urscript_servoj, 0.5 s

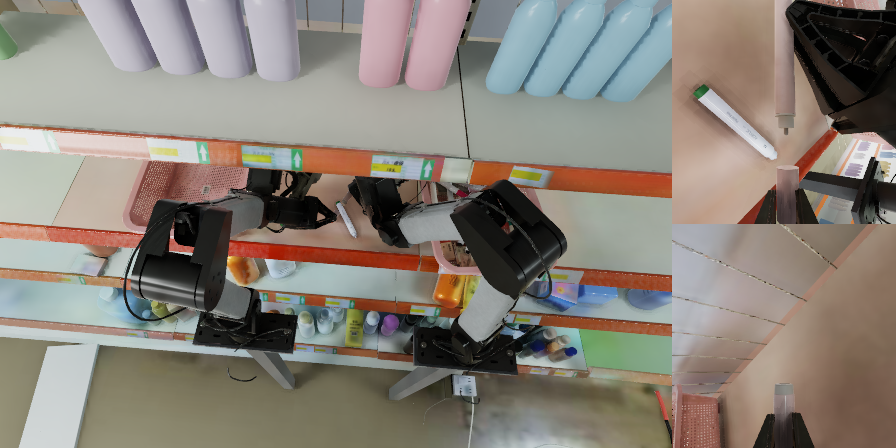R joints 42 99 39 26 22 75, 359 7 84, 82 24 -51, -30 -59 -75, 12. L joints -6 80 28 -7 49 -10, 253 76 81, 26 -79 -55, -30 -61 73, 13. Camera -180 34 844, 48 3 -88, 9 -100 1
servoj([0.7295, 1.7192, 0.6777, 0.4533, 0.3804, 1.3021]) # right
rq_move(221) # right
servoj([-0.1058, 1.3882, 0.4934, -0.1279, 0.8624, -0.1808]) # left
rq_move(218) # left

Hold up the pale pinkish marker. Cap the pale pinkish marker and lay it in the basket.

servoj([0.7484, 1.7174, 0.6764, 0.4602, 0.3563, 1.2989]) # right
rq_move(255) # right
servoj([-0.1061, 1.3892, 0.4937, -0.1275, 0.8641, -0.1960]) # left
rq_move(255) # left
